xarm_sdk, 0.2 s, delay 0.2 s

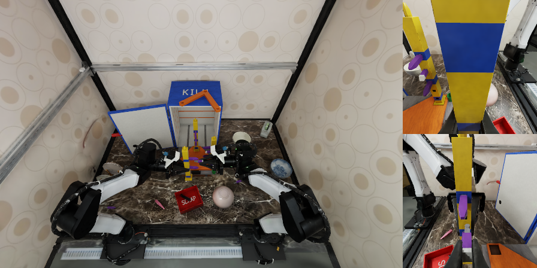R 241 -41 251, 0 100 -6, 100 0 1, 9. L 237 31 210, -1 -99 -17, -100 1 -1, 22. Camera -145 -36 907, 64 0 -77, -1 -100 0
right.set_servo_cartesian([241.3, -41.5, 251.0, 171.3, -86.8, 98.5])
right.set_gripper_position(82)
left.set_servo_cartesian([237.1, 30.5, 210.4, -177.4, -80.4, -93.2])
left.set_gripper_position(196)

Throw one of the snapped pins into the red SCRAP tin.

right.set_servo_cartesian([235.1, -46.9, 244.5, 179.3, -86.2, 90.4])
right.set_gripper_position(0)
left.set_servo_cartesian([237.2, 30.5, 210.4, -177.4, -80.4, -93.2])
left.set_gripper_position(0)
